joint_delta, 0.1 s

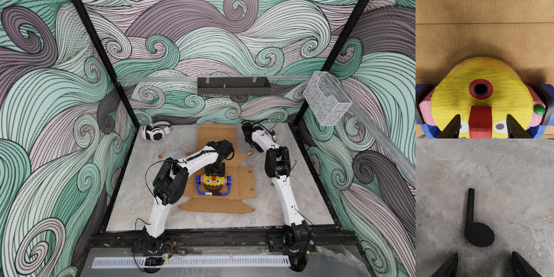R joints 12 157 138 -65 48 84, 548 -310 14, 23 -70 -67, -96 -27 -4, 56. L joints -42 121 98 -65 -3 -40, 308 31 67, 6 1 -100, -5 -100 -1, 48. Camera -128 62 890, 65 0 -76, -1 -100 -1

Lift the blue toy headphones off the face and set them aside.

R479484460579514465501 L499502490502496501500
